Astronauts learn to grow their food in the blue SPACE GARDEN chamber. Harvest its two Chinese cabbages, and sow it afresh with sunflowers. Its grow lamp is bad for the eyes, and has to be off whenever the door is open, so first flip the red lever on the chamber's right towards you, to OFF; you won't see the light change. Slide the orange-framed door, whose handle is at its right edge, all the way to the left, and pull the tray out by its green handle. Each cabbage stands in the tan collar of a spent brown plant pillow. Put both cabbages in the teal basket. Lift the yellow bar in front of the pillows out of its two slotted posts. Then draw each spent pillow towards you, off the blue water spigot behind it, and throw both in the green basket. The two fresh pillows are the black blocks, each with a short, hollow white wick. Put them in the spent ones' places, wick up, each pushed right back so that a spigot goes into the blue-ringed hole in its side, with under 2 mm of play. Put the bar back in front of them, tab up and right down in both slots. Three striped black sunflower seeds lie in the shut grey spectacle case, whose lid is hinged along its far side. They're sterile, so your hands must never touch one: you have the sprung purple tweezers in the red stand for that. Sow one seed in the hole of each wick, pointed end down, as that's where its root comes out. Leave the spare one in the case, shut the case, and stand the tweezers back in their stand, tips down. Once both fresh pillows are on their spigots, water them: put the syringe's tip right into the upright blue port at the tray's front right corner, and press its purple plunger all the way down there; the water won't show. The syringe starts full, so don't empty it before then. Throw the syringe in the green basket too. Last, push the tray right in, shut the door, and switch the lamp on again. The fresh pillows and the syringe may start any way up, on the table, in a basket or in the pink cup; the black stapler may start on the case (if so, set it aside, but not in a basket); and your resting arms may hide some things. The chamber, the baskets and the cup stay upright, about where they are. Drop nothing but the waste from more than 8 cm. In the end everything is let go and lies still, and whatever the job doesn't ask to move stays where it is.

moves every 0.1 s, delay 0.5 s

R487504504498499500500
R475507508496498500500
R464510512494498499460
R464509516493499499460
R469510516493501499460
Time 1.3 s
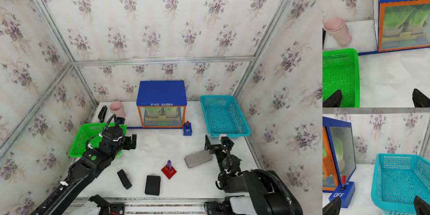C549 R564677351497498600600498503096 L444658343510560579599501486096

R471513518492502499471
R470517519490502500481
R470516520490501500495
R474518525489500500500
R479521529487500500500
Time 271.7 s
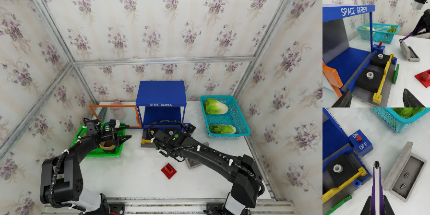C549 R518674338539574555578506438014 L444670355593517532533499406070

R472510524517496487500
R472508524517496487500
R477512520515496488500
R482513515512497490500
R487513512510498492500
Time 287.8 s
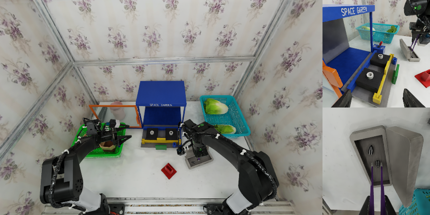C549 R541692330520598503489499599017 L444670355593517532533499406070

R501502501
R500502501
R500502500
R500502500
R500502500
hold
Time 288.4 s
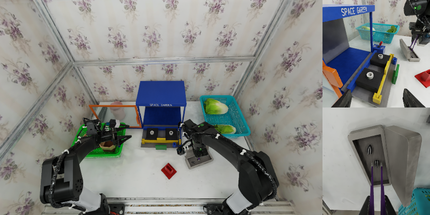C549 R542692330521598504489498599017 L444670355593517532533499406070

hold
hold
hold
hold
R500502500
R500504500
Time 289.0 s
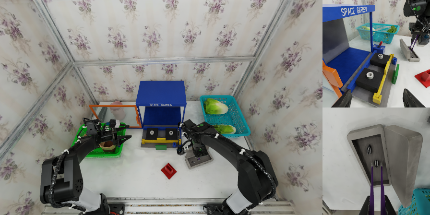C549 R542692330522598504489498599017 L444670355593517532533499406070

R501506500
R501508500
R500506500
R500503501
R500502501
R500502501
R500502500500500500494
R500502501500500500494
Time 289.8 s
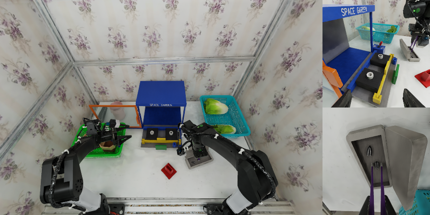C549 R542694330522598504489498599017 L444670355593517532533499406070

R500502501500500500495
R500502500
R500502500
R500502500
R500502500499500500507
R500502500
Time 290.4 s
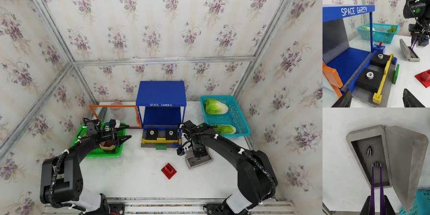C549 R542694330522598504489498599016 L444670355593517532533499406070

R500502500
R500502500
R499494501
R499486501
R498476501
R498467499
R500472497
R502482494
R503491493
R502492495
R501492496
R500493498
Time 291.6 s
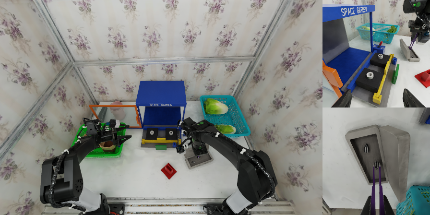C549 R541689332521598505489497599014 L444670355593517532533499406070

R499494499
R499495500
R499496501
R500497501
R500498501
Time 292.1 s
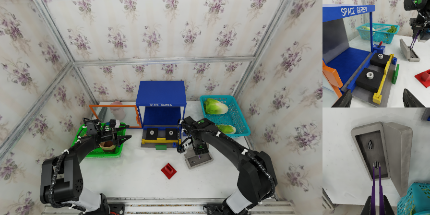C549 R542686331522597503489500599014 L444670355593517532533499406070

hold
hold
hold
hold
R499500496501501505500
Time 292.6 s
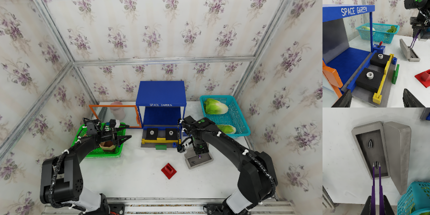C549 R542685331522597503489499599014 L444670355593517532533499406070

R498500492500502510500
R496501486500504517500
R495503484499505522500
R491505484499505525500
R486505487499504527500
R481505491499503528500
R478504496499503529500
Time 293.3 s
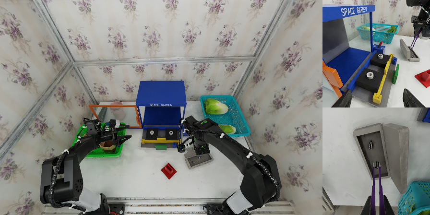C549 R541684329517598505491497600014 L444670355593517532533499406070

R474504501500503529500
R472502505500503530500
R467501511501503530500
R465499517501504531500
R460498524501504531500
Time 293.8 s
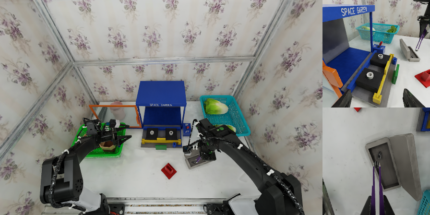C549 R541684323490599504502496600014 L444670355593517532533499406070

R458498529501505531500
R455499534500505530500
R456500536500505529500
R463499532500504524500
R463498532501503523500
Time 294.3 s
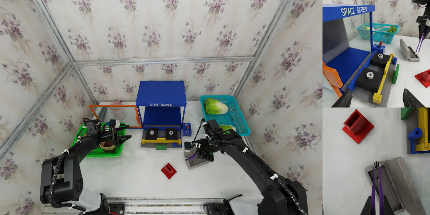C549 R533684325459591507510497599014 L444670355593517532533499406070

R462497534501503523500
R462497536500503523500
R460497537501502522500
R459493539502502522500
R458489542503502522500
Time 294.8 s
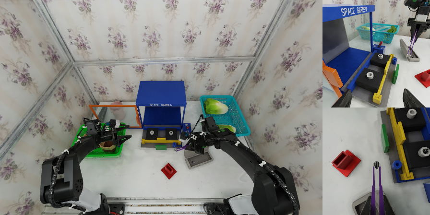C549 R521684336436576512519499598014 L444670355593517532533499406070

R466487534504501519500
R467487534504501518500
R467488533504501518500
R465489535504501518500
R470491529504500516500
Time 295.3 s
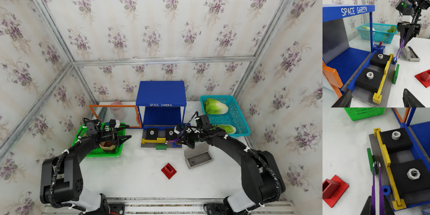C549 R510686348423562516525506597014 L444670355593517532533499406070

R475494524504500514500
R479496521504499513500
R481499518504499511500
R483501515504499510500
R486499511504498508500
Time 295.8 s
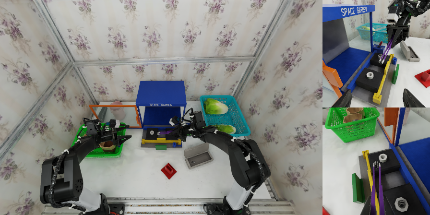C549 R500685360415548521528510595014 L444670355593517532533499406070

R488500507505498506500
R491502505505497505500
R492506503504497504500
R493510502503497504500
R494512501503497503500
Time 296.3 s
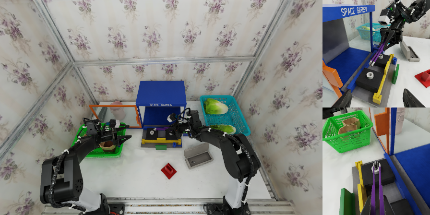C549 R495686367411540523530512594014 L444670355593517532533499406070

R494509500503497503500
R495508499502497503500
R495507499502497503500
R495507498502497502500
R496508498501498502500
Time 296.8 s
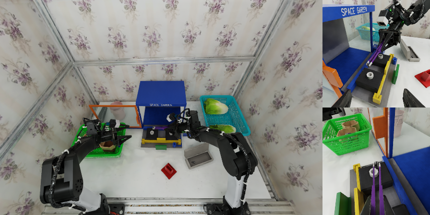C549 R494687368410537524530511595014 L444670355593517532533499406070

R496508498501498502500
R496507498501498502500
R497505498
hold
R499498500
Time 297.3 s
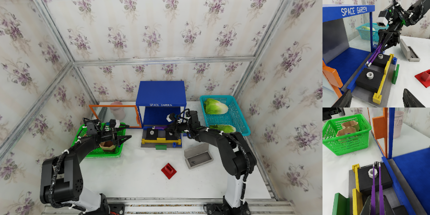C549 R493687369410536524530510595014 L444670355593517532533499406070

hold
hold
hold
hold
R500503498
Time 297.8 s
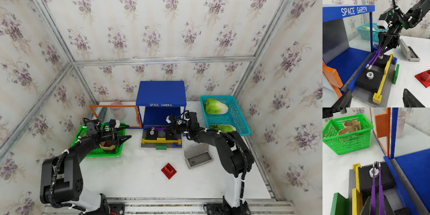C549 R492689368409534523528510596014 L444670355593517532533499406070

R499506497
R498505497
R497505498
R497506498
R498507499
R499508500
R499507502
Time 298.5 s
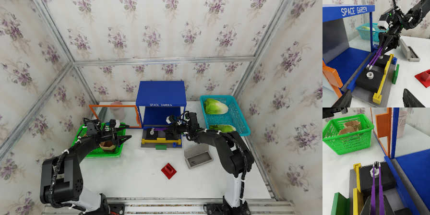C549 R492690368409534522527510596014 L444670355593517532533499406070

R500505503
R500504503
R501503503
R501502503
R501503503
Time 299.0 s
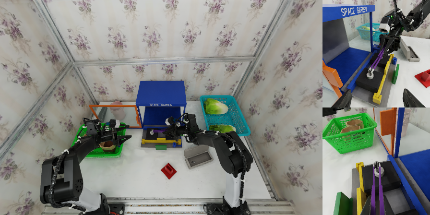C549 R491692366408534521526511596014 L444670355593517532533499406070

R501502503
R501502503
R501502502
R500502501
R500501501
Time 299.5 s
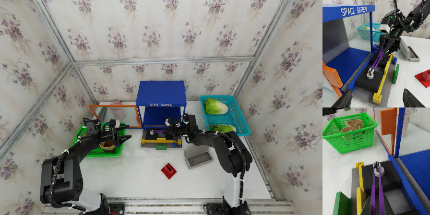C549 R491692366408533521526510596014 L444670355593517532533499406070

hold
hold
hold
hold
R500501500
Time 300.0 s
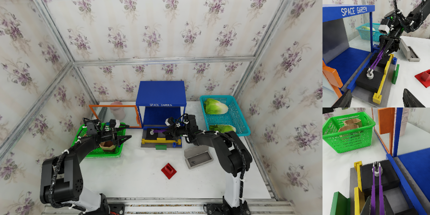C549 R491693366409534523528510596014 L444670355593517532533499406070

R501502500
R501504500
R501505500
R501506500
R501507500
R501504500
R501502500
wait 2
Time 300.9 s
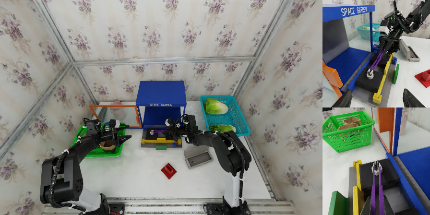C549 R491694366409534523528510596014 L444670355593517532533499406070

R501501500500500500514
hold
R501501500500500500496
R501501500500500500491
R501501499500500500495
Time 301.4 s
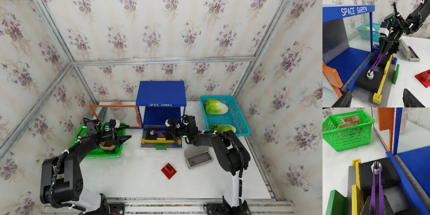C549 R491695366409534523528510596014 L444670355593517532533499406070

hold
hold
hold
hold
hold
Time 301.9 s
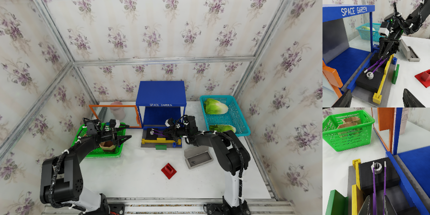C549 R491695366409534523528509596018 L444670355593517532533499406070

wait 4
R500490500
R500481500
R506471499
R512459498
R522451496501499496500
R532451495501498492500
R526465495500498492500
R527483489498496486482
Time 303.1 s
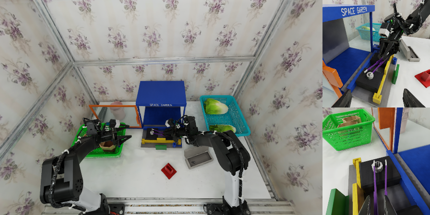C549 R491696366409535523528511595018 L444670355593517532533499406070

R529498484495495480482
R536502482494495475500
R542499483495496473500
R545498481495496471500 L505502501501500505500
R546499478495496470500 L510503502501501510500
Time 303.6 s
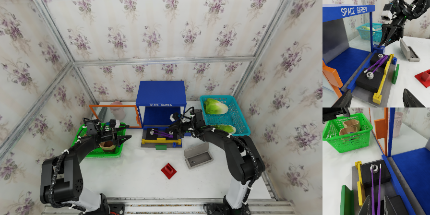C549 R500682366412540524530507595011 L444670355593517532533499406070

R546500477494495470500 L515505504502501518500
R548500476494495469500 L521505506504503523500
R548498477494495469500 L522509505504502526500
R549500477493496469500 L520511504503502528500
R549502476493496469500 L518512504503501529464
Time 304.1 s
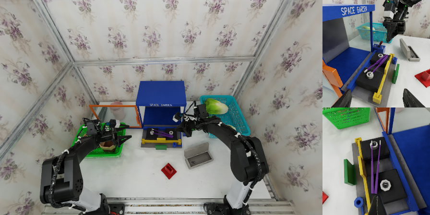C549 R511683364425564517527505596000 L444671355593518532533499406070

R550504477492496469500 L516510505504501530463
R542517479493497475500 L515511505504501530481
R533530482494497481500 L514512506503501530500
R523528485494498487500 L507510505502499522500
R515531488496499492500 L506513506501499522500
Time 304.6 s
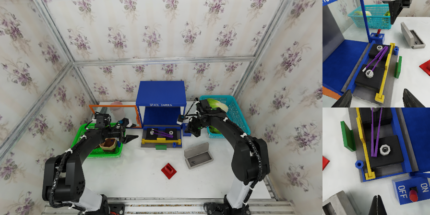C549 R526684360450586511524501597000 L454673357587540528526511404062

R509531495499499496500 L508516506501499524500
R509530488499499497500 L513514508502501527500
R510523483 L516512507503502529500
R512511478 L513513507503501530500
R513500475 L510514508503500530500
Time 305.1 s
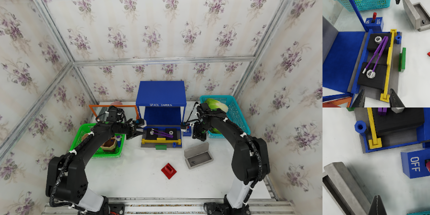C549 R537692354472596504521502598000 L463674357572563527516524404034

R515492471 L509514508503500530500
R517496465 L509513508503500531500
R516500465497500498500 L509513507503500531500
R514502467497499498500 L508512506503500531500
R512500472 L507512505503500531500
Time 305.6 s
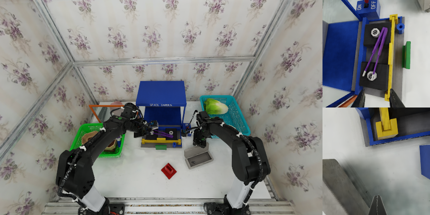C549 R539703349474596504520502598000 L472677359552581528503531405034

R512500473 L506511506503500532500
R510498481 L505512506503500532500
R507496488 L504513505502500532500
R504494495 L495522505497499531500
R504494495 L487530506492499530500
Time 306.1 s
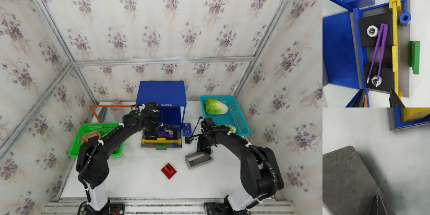C549 R543704338474596503521502598000 L482681362525592531488534407034

R504480494 L482525502492498523500
R504465494 L479517497494497517500
R496456490500497505500 L480504493496498511500
R489454485500495511500 L487496497499498507500
R482467475498492517500 L491496500500498505500
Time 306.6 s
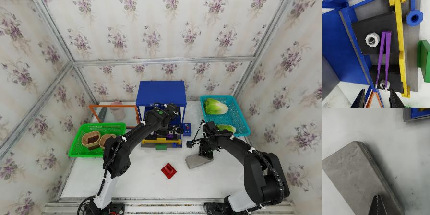C549 R544705334474596504520502598000 L492685365497594534472531409034

R477476471496491521500 L492498501501498504500
R474482471496490524500 L493503500500499504500
R472485470496489525500 L494506499499499503500
R471484470497489526500 L496506499
R470482472498489526500 L497506499
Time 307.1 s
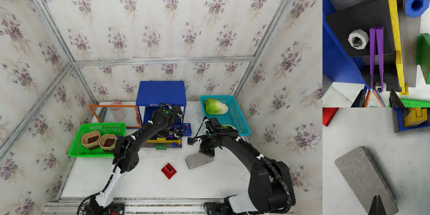C549 R543694334469595507518498598000 L489690365484595528469522408034

R472481475499489525500 L498505499
R474482480500491523500 L499503500
R477483482500492521500
R483486487500494516500 L501498502
R486486488500495514500 L501498502
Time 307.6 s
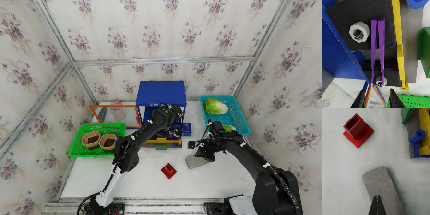C549 R535690325446584501507503600000 L488690365481594529469522408034

R487487489500495512500 L501498502
R488488488499496511500 L502498502
R488488488499496511500 L502498501
R488489487499496511500 L502498501
R488489487499495511500 L502498501
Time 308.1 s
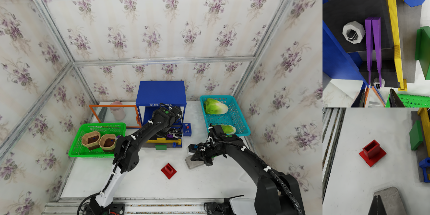C549 R528687320429571496498503600000 L487691365479594528469521407034

R490490489499496509500 L502498501
R492490491499497507500 L501498501
R494492492499497505500 L501499500
R495492492499498504500
R496493492498498504500
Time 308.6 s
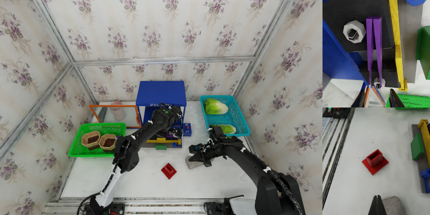C549 R525685318423563494494502600000 L487691365479594528469521407034

R496493493498498504500
R497495493498499503500
R498496495
R499498496
R500500497
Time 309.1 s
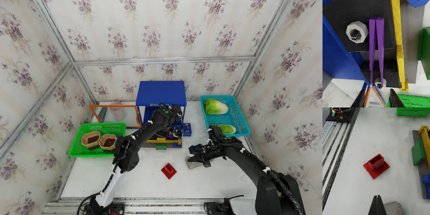C549 R523684317420560493492501600000 L487691365480594529469522407034

hold
hold
hold
hold
L500498500
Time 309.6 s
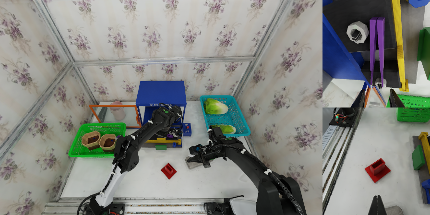C549 R522682316418557493491500600000 L487691365480594529469522407034

L497508503
L495516506
L495515506
L497509510
L499505511503501497500
L500502509503501498500
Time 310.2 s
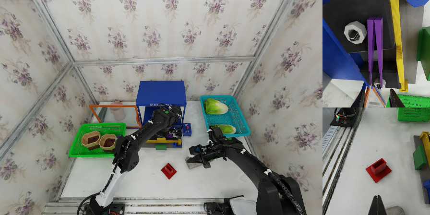C549 R522683316418557492491501600000 L487692365480594528469521407034

L500501508503502498500
L500501507502502498500
L500500505
L500496505
L501494504
